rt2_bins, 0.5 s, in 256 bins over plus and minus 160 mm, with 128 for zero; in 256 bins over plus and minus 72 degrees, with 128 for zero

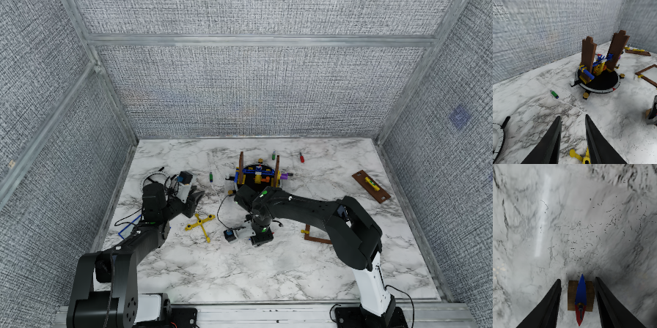R 245 29 25, -6 15 -99, 96 29 -2, 46. L 367 221 139, 76 -54 -37, -58 -82 0, 34. Camera -119 60 885, 63 0 -78, -1 -100 0

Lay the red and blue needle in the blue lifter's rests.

0 128 128 128 128 128 128 135 128 128 128 128 128 128 163
